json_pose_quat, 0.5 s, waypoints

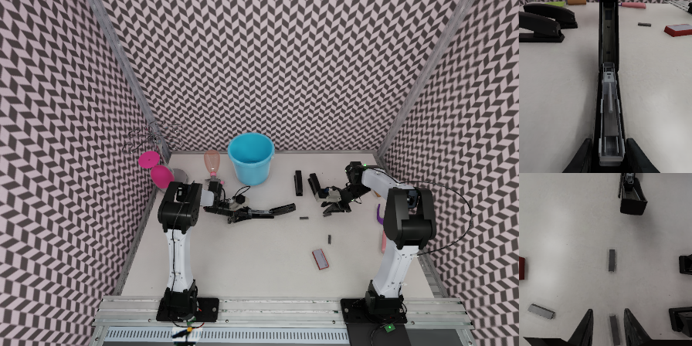R 350 -198 82, -7 61 -79, 99 13 1, 30. L 365 115 12, -1 -92 -38, -100 0 2, 31. Camera -120 53 885, 64 2 -77, 1 -100 -2
{"right": {"position": [0.350, -0.198, 0.082], "rotation": [0.239, -0.623, -0.712, -0.219], "gripper": 0.030}, "left": {"position": [0.365, 0.115, 0.012], "rotation": [0.400, 0.592, -0.584, 0.386], "gripper": 0.031}}

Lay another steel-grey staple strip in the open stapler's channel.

{"right": {"position": [0.373, -0.257, 0.047], "rotation": [0.242, -0.600, -0.738, -0.192]}, "left": {"gripper": 0.019}}
